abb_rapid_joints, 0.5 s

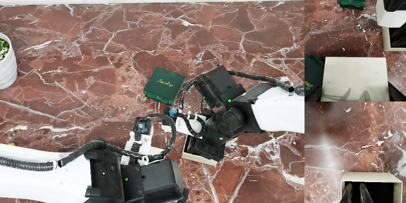R joints 34 86 39 -25 -15 -38, 211 -110 33, 9 38 -92, 96 -27 -1, 15. L joints -80 92 50 -30 -36 -60, 147 11 76, 61 -15 -78, -25 -97 -1, 88. Camera -119 -12 727, 55 0 -83, -1 -100 0
T_ROB_R: MoveAbsJ [33.9,86.0,38.9,-24.6,-15.2,-38.2], vmax, fine, tool0;
T_ROB_R: g_MoveTo 14.9;
T_ROB_L: MoveAbsJ [-80.1,91.7,49.6,-29.8,-36.2,-60.0], vmax, fine, tool0;
T_ROB_L: g_MoveTo 87.7;

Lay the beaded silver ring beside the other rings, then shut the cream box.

T_ROB_R: MoveAbsJ [33.9,87.0,38.4,-22.3,-15.3,-38.0], vmax, fine, tool0;
T_ROB_R: g_MoveTo 14.2;
T_ROB_L: g_MoveTo 85.7;
